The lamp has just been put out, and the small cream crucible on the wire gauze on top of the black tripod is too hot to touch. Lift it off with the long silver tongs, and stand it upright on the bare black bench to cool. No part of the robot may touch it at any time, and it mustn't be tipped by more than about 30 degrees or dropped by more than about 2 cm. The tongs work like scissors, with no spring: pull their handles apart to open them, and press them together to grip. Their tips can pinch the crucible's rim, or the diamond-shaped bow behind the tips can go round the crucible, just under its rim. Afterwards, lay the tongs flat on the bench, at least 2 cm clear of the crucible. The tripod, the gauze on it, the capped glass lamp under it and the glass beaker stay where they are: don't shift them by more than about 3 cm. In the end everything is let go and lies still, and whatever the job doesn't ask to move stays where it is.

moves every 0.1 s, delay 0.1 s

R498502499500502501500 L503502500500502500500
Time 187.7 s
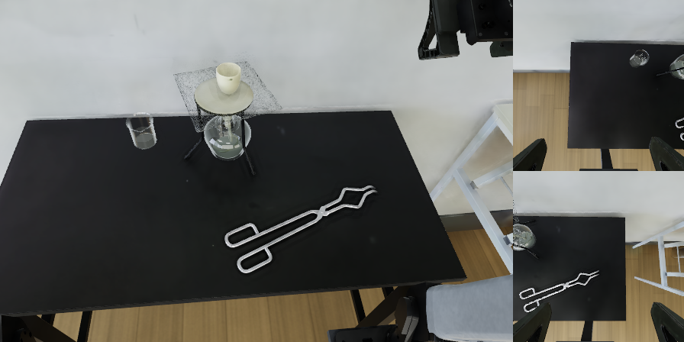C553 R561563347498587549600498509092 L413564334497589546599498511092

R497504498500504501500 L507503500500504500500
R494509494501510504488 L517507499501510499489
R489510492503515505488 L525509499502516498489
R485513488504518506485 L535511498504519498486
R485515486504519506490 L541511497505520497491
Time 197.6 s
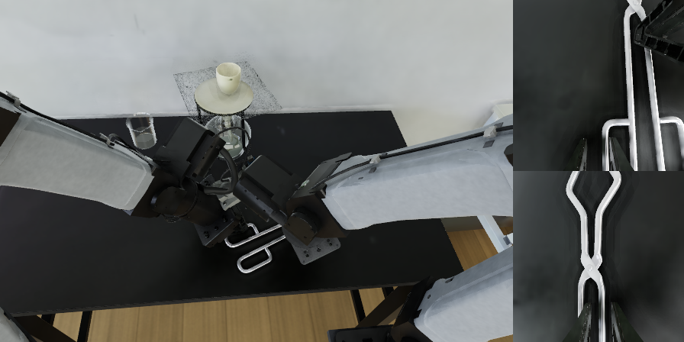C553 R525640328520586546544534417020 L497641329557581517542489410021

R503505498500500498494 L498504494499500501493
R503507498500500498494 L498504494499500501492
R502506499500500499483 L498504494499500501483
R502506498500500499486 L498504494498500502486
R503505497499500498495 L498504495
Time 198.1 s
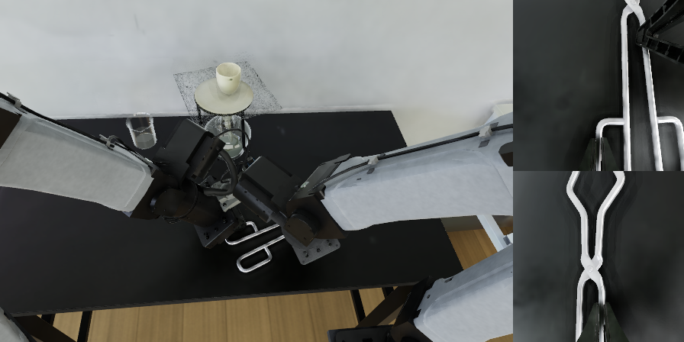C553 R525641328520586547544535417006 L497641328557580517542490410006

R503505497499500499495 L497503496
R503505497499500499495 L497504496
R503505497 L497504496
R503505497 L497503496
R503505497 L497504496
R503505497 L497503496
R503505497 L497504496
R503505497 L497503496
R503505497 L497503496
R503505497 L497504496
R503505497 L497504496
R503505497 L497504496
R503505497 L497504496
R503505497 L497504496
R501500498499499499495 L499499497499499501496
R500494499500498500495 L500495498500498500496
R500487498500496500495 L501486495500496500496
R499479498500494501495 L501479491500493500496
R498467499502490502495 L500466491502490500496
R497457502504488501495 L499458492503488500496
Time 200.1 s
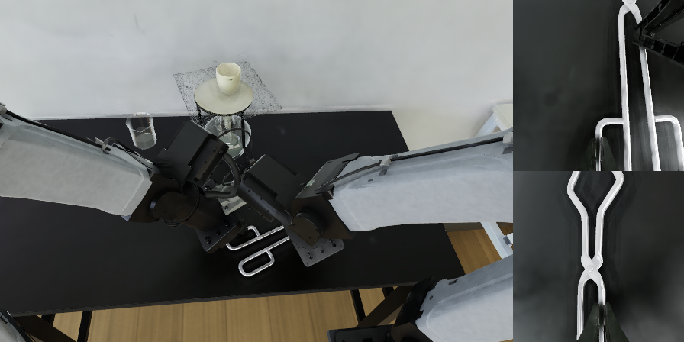C553 R525638326517588545547532418005 L498638324556581516544487411005

R494447505505484501495 L498448493504485500496
R492440507505482501495 L497441495505483500496
R491435510506479501495 L497435499506482499496
R490431514507477501495 L497432502507482499496
R487432516507475500495 L494433506507483499496
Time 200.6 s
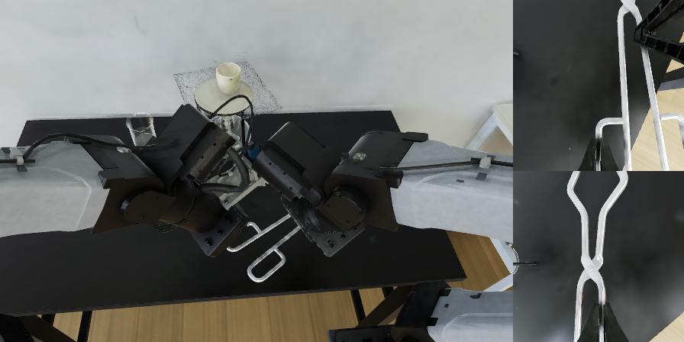C553 R524623323506590544562531428005 L497623317551583522557486419005

R486433517507474500495 L491434509507483499496
R483436519506472500495 L487437512507484499496
R481437520506470500495 L486439513507484499496
R478441522506469500495 L482443515507485499496
R474445522506469501495 L479446516507485499496
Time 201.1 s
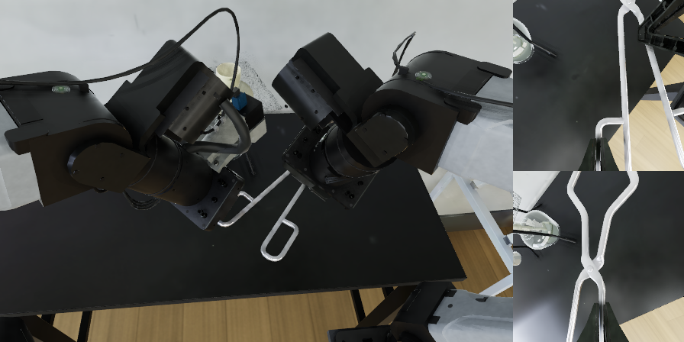C553 R519602327491590543580532449005 L493601316545584531572487432005

R471450524505469501495 L476450517506486499496
R469452525505469501495 L475453518506486500496
R468457527505469502495 L473458520506486500496
R467461528505469502495 L473462521507486500496
R476470520505477502495 L481471516507491500496
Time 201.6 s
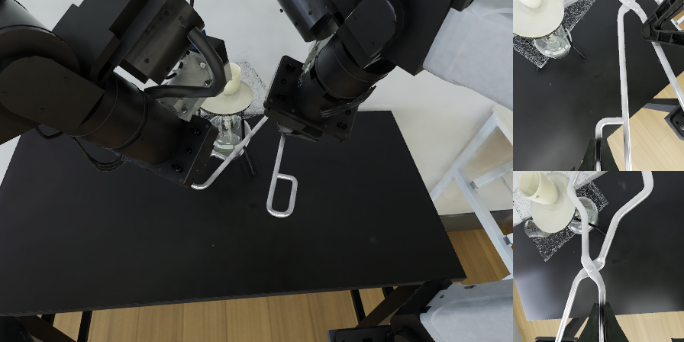C553 R508587337475590536593533483005 L483585321536585539585488449005

R476475519505478503495 L482476516506490500496
R475478520504478503495 L481477516506489500496
R473482525504476504495 L483481517506486501496
R475487524504477504495 L487486516506485501496
R484489516503483504495 L491488513505488501496
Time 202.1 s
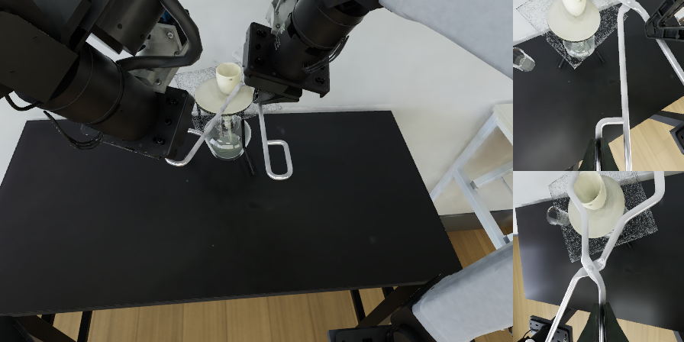C553 R499584346466590527594533508005 L476582326528585545592489463005

R487492513504486504495 L494491511506490500496
R490494511504488503495 L497494510506490500496
R491496511504488503495 L498496509506490500496
R493498510504490503495 L499499509506490500496
R495497508504492503495 L500498508506492500496
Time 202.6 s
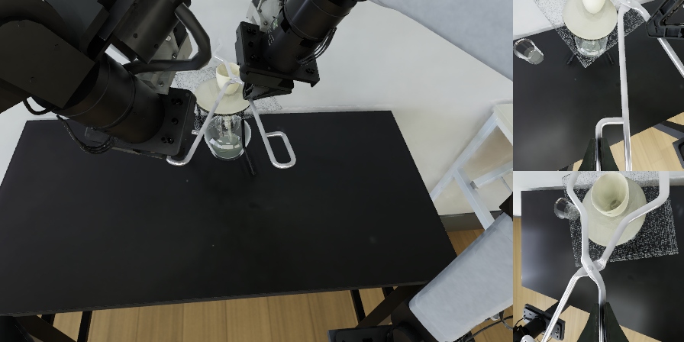C553 R497586350461590521591534522005 L476584327522585547596490474005

R496497506503493503495 L501498507505493500496
R497500504502493503495 L501500506504493500496
R497502503501494503495 L501501506504494500496
R497502502501494503495 L501501505504494500496
R497499502501496503495 L500498505504495500496
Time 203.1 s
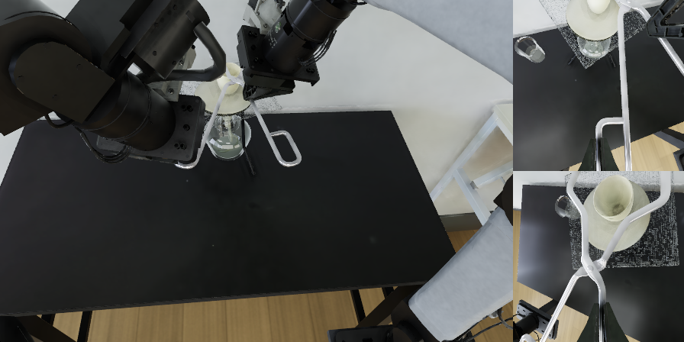C553 R497588352460589520590534528005 L477586327519585550597490479005

R497496502502497503495 L499496506504496500496
R496495502502498503495 L498494506504496500496
R496495502502498503495 L498494506504497500496
R497494501501498502495 L498494506504497500496
R497494501501498502495 L498494506504497500496
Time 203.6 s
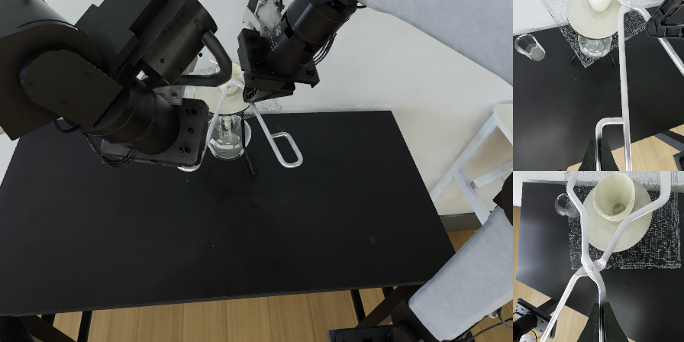C553 R497589352459589519589535529005 L478587327518585550598491481005

R497494502501498502495 L498494506504497500496
R497494502502498502495 L498494506504498500496
R497493501502498502495 L498493506504498500496
R497493501502498502495 L497493506504498500496
R497493501502498502495 L498493506504498500496
R497493501502498502495 L498493506504498500496
R497493501502498502495 L497493506504498500496
R497493501502498502495 L497493506504498499496
R497493501502498502495 L498493506504498500496
R497493501502498502495 L498493506504498500496
R497494501501499502495 L498493506504498500496
R497494501 L498493506504498499496
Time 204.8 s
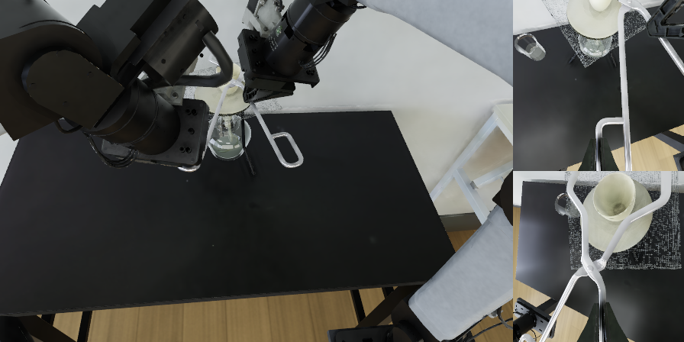C553 R497589352459589519589535530005 L478587327518585550598491481005

R497494501 L498493506504498499496
R497494501 L498493506504498499496
R497494501 L498493506504498499496
R497494502 L498493506504498499496
R498495501 L498494504504498500496
R498497500 L498495502503499500496
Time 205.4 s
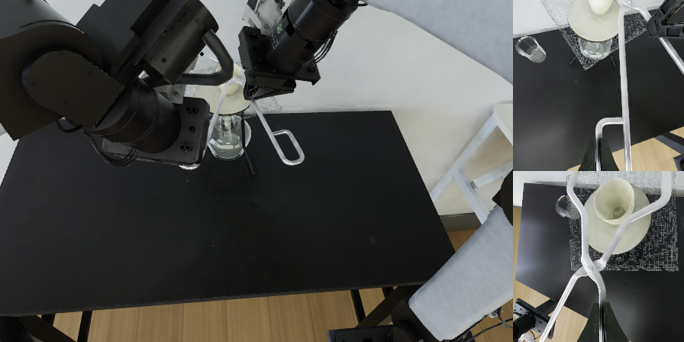C553 R497588353459589520589534531005 L478587328518584551598491481005

R498498499 L498496502
R498498499 L497496502
R497503498500500501495 L497502500501499500496
R496507497501500500495 L496507497500500500496
R495514495 L495513495
R495520492 L495518492
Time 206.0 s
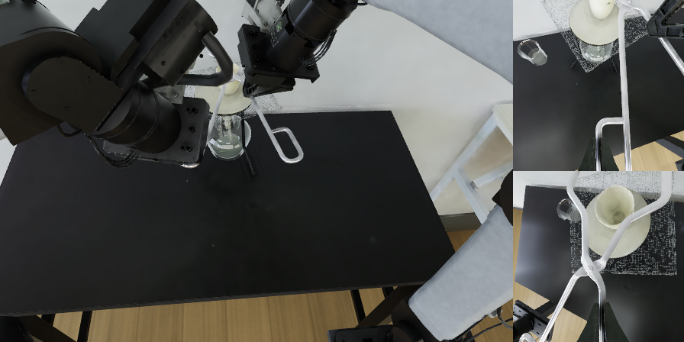C553 R496588353458588521588534532005 L477588329517583553598491482005

R498516492 L497514493
R500514493 L498512494
R502514494 L500512495
R502514494 L500512495
R503511494 L500510495
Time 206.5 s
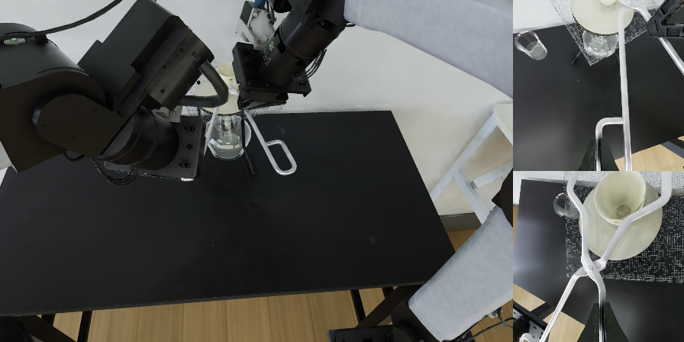C553 R495594353458588520588534533005 L476594328517583553598491483005

R503510494 L500508495
R503510494 L500509495
R503510494 L500509495
R503510494 L500508495
R503507494 L500505495
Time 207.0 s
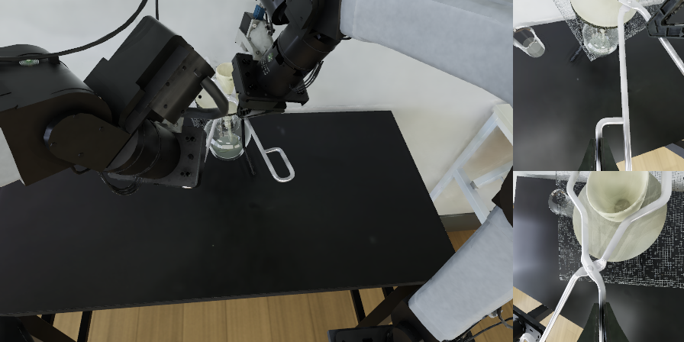C553 R495598353458588520588535533005 L476597328516583553598491483005

R503504494 L500502496
R504502494 L501501496
R504502494 L501501496
R503501495 L501500496
R503500496 L500499497
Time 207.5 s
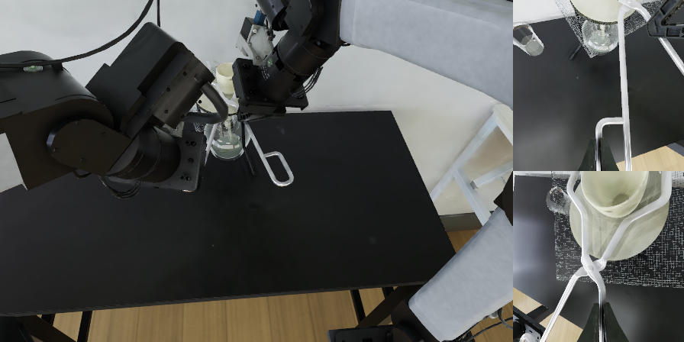C553 R495599352458588519588535532005 L476598328516584552598492483005

R503500496 L500499497
R503500496 L501499497
R503500496 L501499497
R503500496 L501499497
R503500496 L501499497
R502500497 L500499497
R501500498 L500499497
L500500498
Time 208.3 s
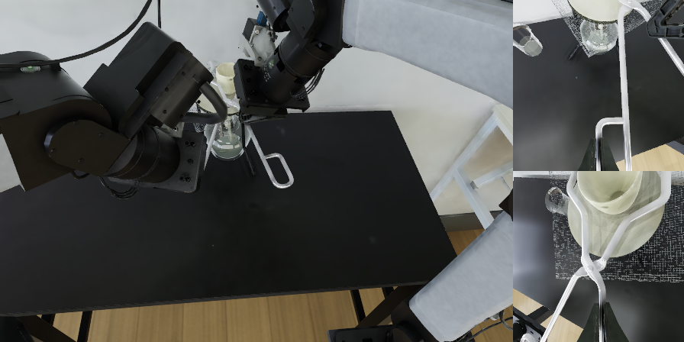C553 R495599352458588520589535530005 L476598327517584552598491481005

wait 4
R499501499500502500495 L503501498500497500496
R498501499500505500495 L506501498500495500496
R497502499500509500495 L508502498500491500496
R496504500500511500495 L511503499500488500496
R497503500499512500495 L512502499500488500496
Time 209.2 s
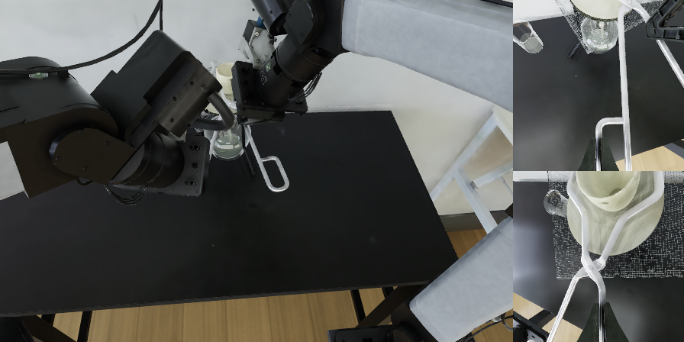C553 R495600351460589523590534526005 L478599326515583553599491486005

R498500501500511501495 L512499501500488500496
R498497502500510501495 L511496502501490500496
R498496502500509501495 L509495503501491500496
R498496502501508501495 L507495504501493500496
R499495503501507502495 L506495504502494500496
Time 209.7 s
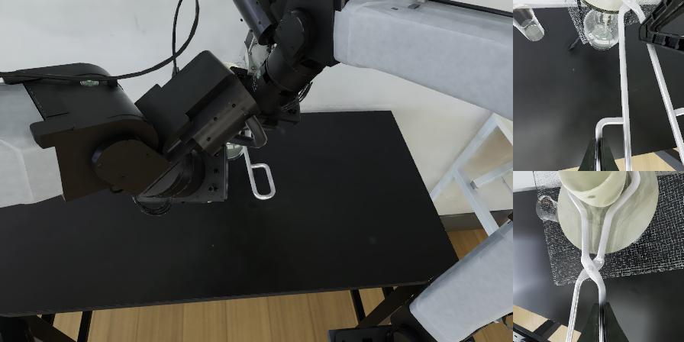C553 R494601350463589526593534516005 L481600324509584553600490498005

R500496503501505502495 L505495505502495500496
R500496502500504502495 L505495505502496500496
R499494503500504502495 L504493506501496500496
R499492503500504502495 L504491506501496500496
R499484503500504502495 L504483506502496500496
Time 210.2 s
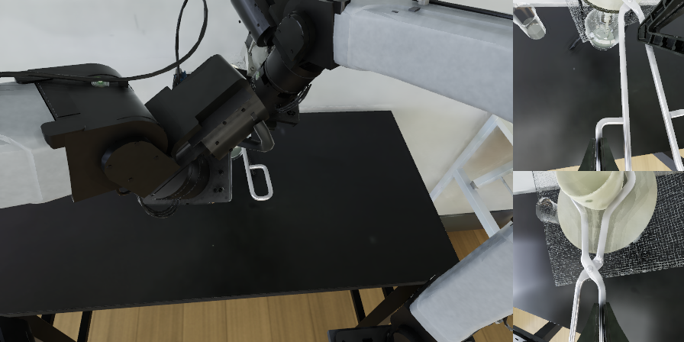C553 R493601350463589527593534515005 L482600324508584554600491499005

R499476503500504502495 L504476506502497500496
R498468505501504502495 L504470507503497499496
R498465506501504502495 L503468509504497499496
R497474507501504502495 L503476509504497499496
R497483507501504503495 L503485509504497500496
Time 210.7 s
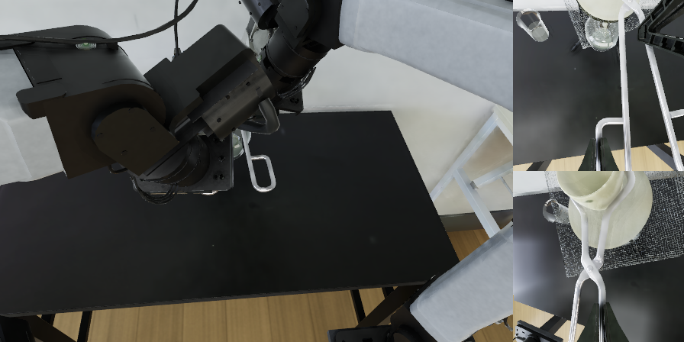C553 R494595349464589527593533515005 L482594323508585552600491500005

R497490507501504503495 L503491508503497500496
R497491506500504503495 L502492508503497500496
R497491506500504503495 L502492508503497500496
R497491506501504503495 L503492508503497500496
R497491506500504503495 L503492508503497500496
R497491506500504503495 L502492508503497500496
R497491506500504503495 L502492508503497500496
R497491506500504503495 L503492508503497500496
R497491506500504503495 L503492508503497500496
R497491506500504503495 L503492508503497500496
R497493505500504503495 L502493507502497500496
R497496504499504502495 L502495506501497500496
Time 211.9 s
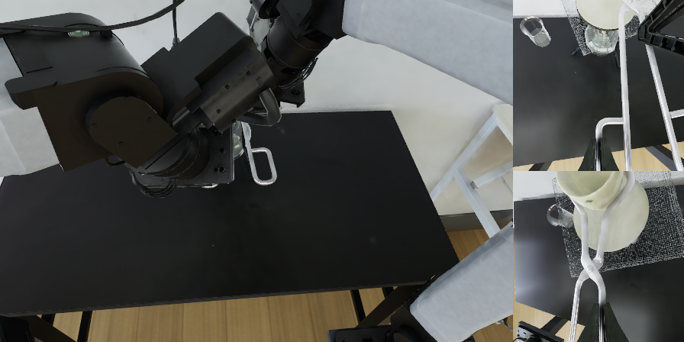C553 R494592350464589529593533515005 L482591324507584554600491500005

R498498503499504502495 L503497505
R498498503499504502495 L503497504
R498499503498504502495 L503498504
R498499503498504502495 L503498504
R498499503498504502495 L503498504
R498499503498504502495 L503498504
R497499503498503502495 L503498504
R497500502498503502495 L503499503
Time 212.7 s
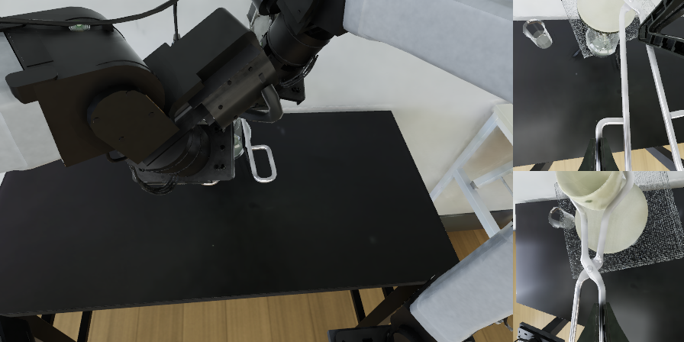C553 R494591350464589530593533515006 L482590324507584555600492500005

R497501501498503502495 L503500503
R498502501498503502495 L503500502
R498502501498503502495 L503500502
R500501501498503502495 L505500502
R503501500498503502495 L508500502
R512501500498504502495 L516499503500499499496
R520500499498504502495 L523498502
R532499497498504502495 L535498500500500498496
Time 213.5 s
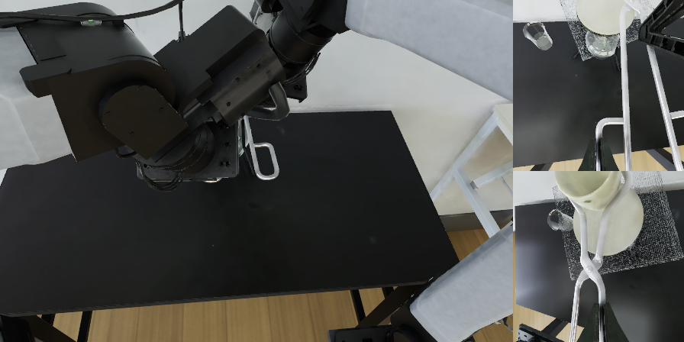C553 R495591351465589530594532514006 L484590325506583555600493501005

R540500493498504503495 L543498498500501498496
R544502492497505503495 L547500498500502498496
R543504492497505503495 L546502497499502498496
R538505492497504503495 L542503497
R537509491497504504495 L541507496499501498496
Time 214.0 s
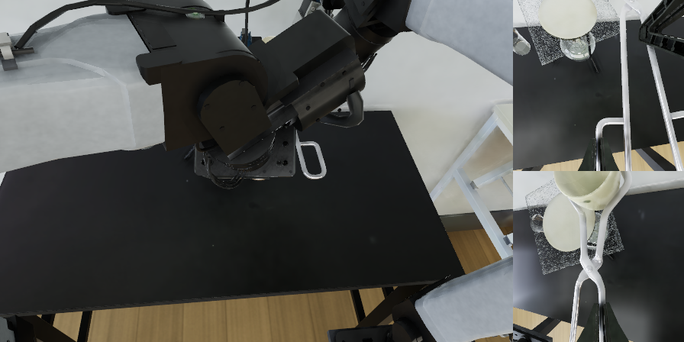C553 R512589351467589533594531510006 L500589326508583556600493496005

R538512491497504504495 L542511496499502498496
R537514491496504504495 L541512496498502498496
R534520492497504504495 L539520497498502498496
R532527491497504504495 L536527497498502498496
R528531491497504504495 L533531497498502498496
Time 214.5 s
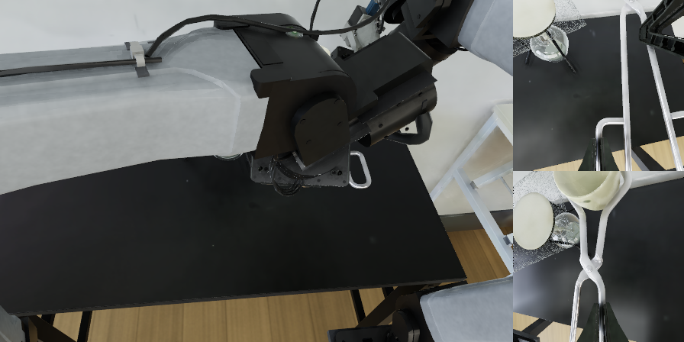C553 R529593350469589535595532505006 L515593325510583555599493491005

R520537491497504504495 L525537497
R513542491497504505495 L518542497498501498496
R509547490496503505495 L514547496498502498496
R505549489495503505495 L509549495497501498496
R501550488495503505495 L506550494497501498496
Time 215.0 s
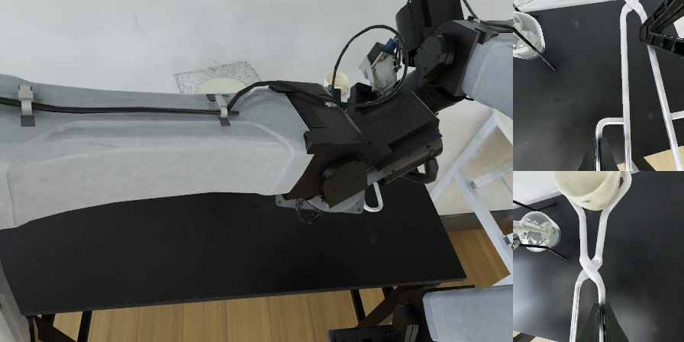C553 R537607350471588537595531501006 L522607326513582556599493487005

R499549488495503505495 L503548493496501499496
R498551488494503505495 L502549493496501499496
R497551487493502505495 L502549494496501499496
R497544487493502505495 L502542493495500499496
R497539486493502505495 L501536493495500499496
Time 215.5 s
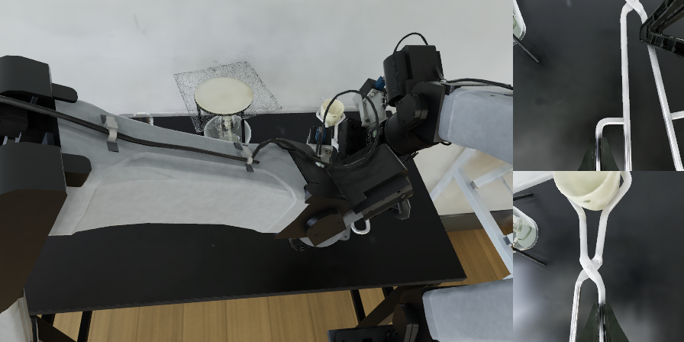C553 R538623350471587539595531500006 L523623327514581557599493486005

R497534486493502505495 L501532493496501499496
R497533486493502505495 L501530493496500499496
R497528486493502505495 L501525493496500499496
R497525486493502505495 L501523493496500499496
R497523486494502505495 L502521493496501499496
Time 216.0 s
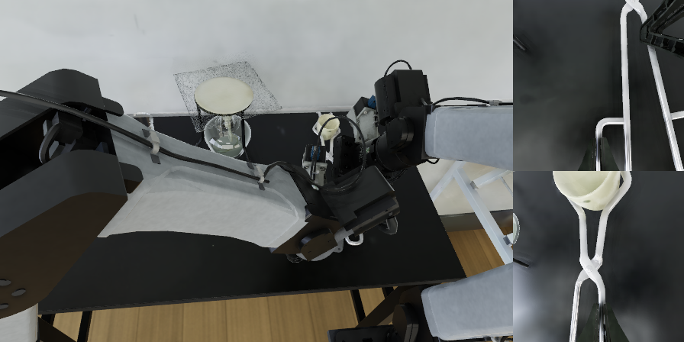C553 R538631350471588539595531500006 L523632326514581556599493486005

R497522486494502505495 L501521493496501499496
R497522486494502505495 L501520492496501499496
R498519486494502505495 L501518493496501499496
R498519486494502505495 L501517493496500499496
R497519486494502505495 L501517493496500499496
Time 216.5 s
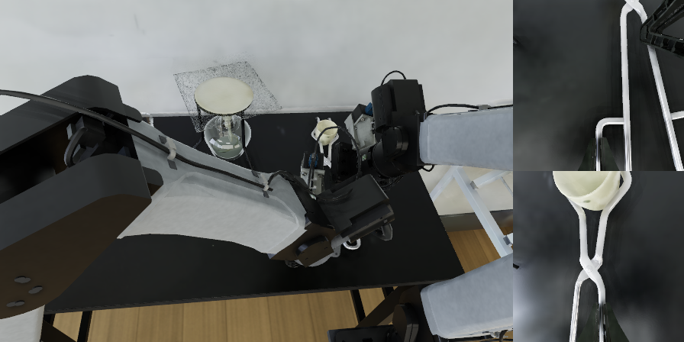C553 R538635350471588539595531500006 L523635326514581556599493485005

R497517486494502505495 L501516493496500499496
R497514486494502505495 L502513493496500498496
R498513486494502505495 L502512493496501498496
R498513486494502505495 L502512493496501498496
R497513486494502505495 L501511493496500499496
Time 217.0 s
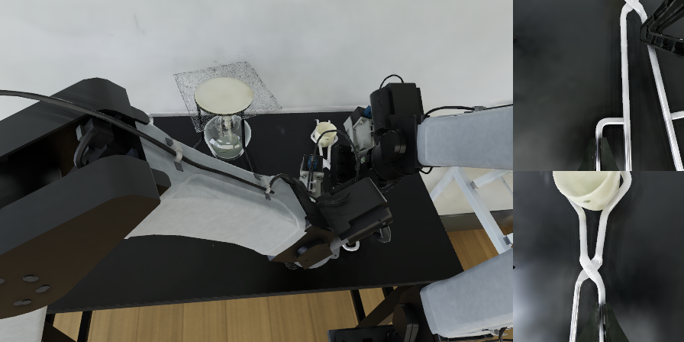C553 R538636350471588539595531500006 L523637326514581556599493485005

R497513486494502505495 L501511493496500499496
R497512486494502505495 L501511493496500499496
R497512486494502505495 L501511492496500499496
R497512486494502505495 L502511492496500499496
R497512486494502505495 L502511492496500499496
R497512486494502505495 L501511493496500499496
R497511486494502505495 L502510493496500498496
R497510487494502505495 L502509493496500498496
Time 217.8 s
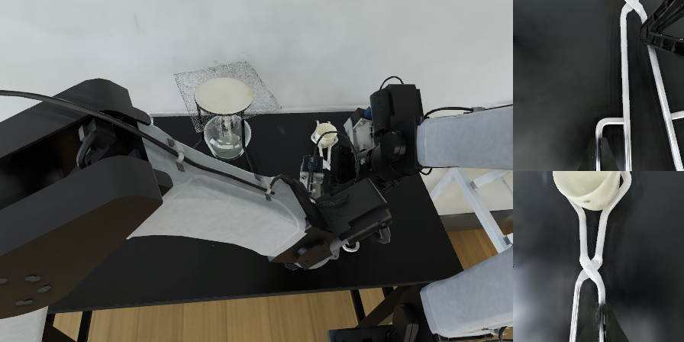C553 R538637350471588539595532499006 L523637326514582556599493485005

R496508488495501504495 L501509494496500498496
R496507490496501504495 L501508495497499498496
R496507490496501504495 L501507495497499498496
R496506491496501504495 L501507495497499498496
R496506491496500504495 L501507496497499498496
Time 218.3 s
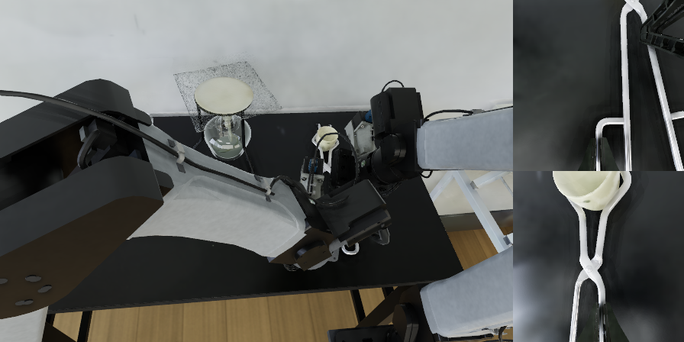C553 R539638349471588538595532497006 L523638326514582555598494484005

R497506491496500504495 L502507496497499498496
R496508491496500504495 L502509496497499498496
R496510491496500504495 L501511496497499498496
R495509491496498504495 L498510497497501498496
R495508491496496503495 L495509498497503498496
R496507491496492503495 L490508498497507498496
R496506491496488503495 L485506499497511500496
R498505493496483502495 L481504502497515501496
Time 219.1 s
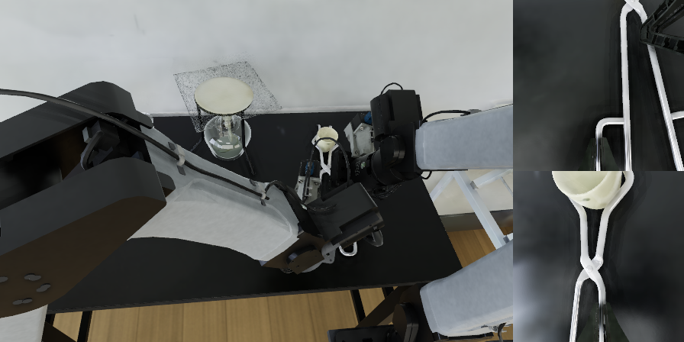C553 R539639349469588537594534497006 L522640326518582555598491481005

R501502496499478500495 L479502505497517502496
R502503496501477499495 L481502505497517503496
R503503496502477499495 L483502503497516503496
R502493500504481498495 L492492503499511500496
R501483504507484497495 L500482503500507498496
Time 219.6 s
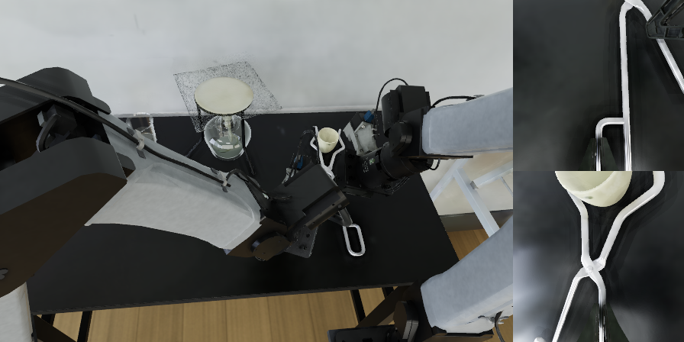C553 R540640349463588529593537506006 L518640328526582551594491466005

R499475504507487498495 L501474502501504498496
R499468504508489498495 L502467502501504498496
R502459505508491498495 L506458503502504498496
R506454506509492498495 L510454505502504498496
R515458505509494498495 L517458505503506498496
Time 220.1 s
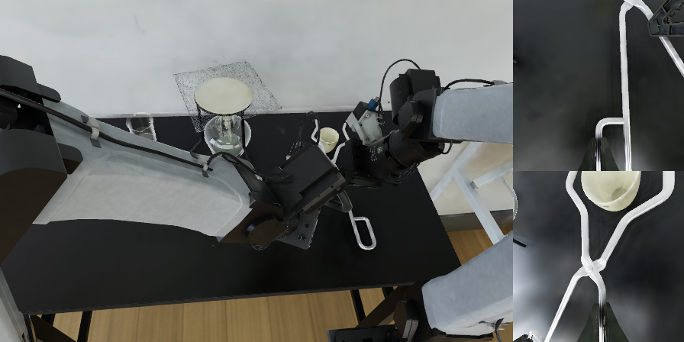C553 R541631348462589526592537510006 L517631328528583548592490463005

R523465503509496498495 L523465504503508498496
R528481499507499498495 L528480501502508499496
R530493496506501497495 L532493500500506499496
R531509493504504496495 L534510497499503500496
R529521489502505497495 L532521493
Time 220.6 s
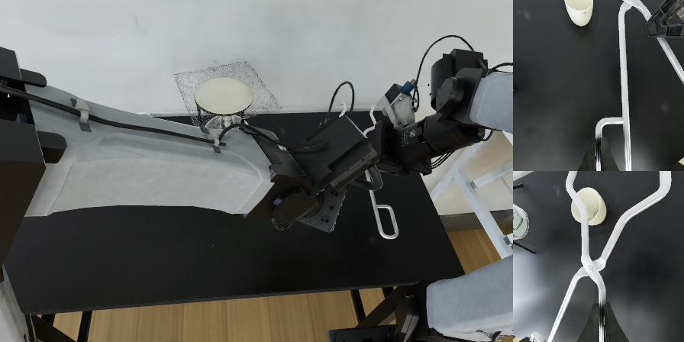C553 R550623349464587533592538501006 L526623330531582548589491456005

R522529487501504497495 L526529491498500501496
R518531489501503496495 L522532493
R512531492501501496495 L516532495499498501496
R509532492500499496495 L512533495
R506529491500496496495 L508530495
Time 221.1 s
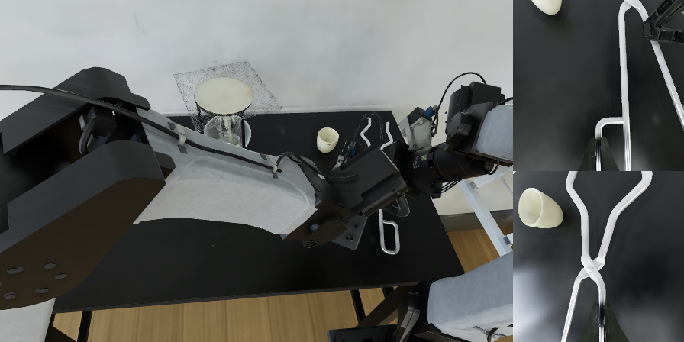C553 R558633347469586539591539488006 L536633329531581549590492457005

R504527491500495496495 L505527496
R503523491500494496495 L502523496
R502520491500493496495 L501521496
R501516491500492496495 L500517496
R500514491500492496495 L498515496
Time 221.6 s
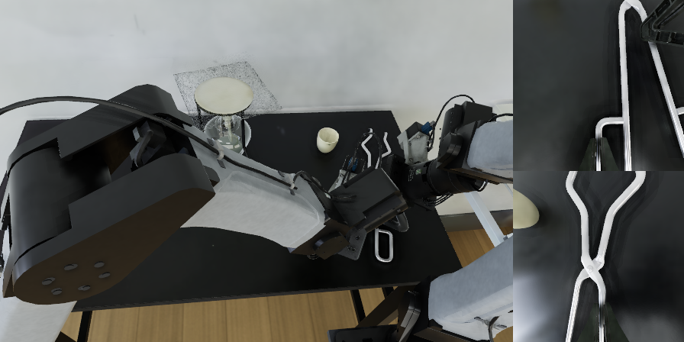C553 R560640347470586541591539484006 L538640328531581549590492458005

R500511491500492496514 L498512496498501501516
R500510490499492496514 L498511496498501501516
R500510489499492495511 L497511495498501502511
R501511489498492495500 L496511495498501502500
R501511488498492494500 L496511495498501502500
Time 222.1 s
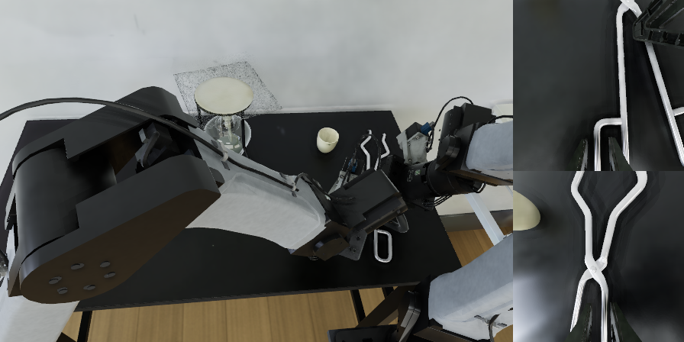C553 R559640348469585542590540485018 L538641329531581549590491459020

R502511489498492494500 L496511495498502503500
R504496495501492493500 L503496498500502500500
R507480502505493492500 L510480501501502496500
R508462505506492491500 L509463501501502496500
R508449508507492491500 L509446501501502496500
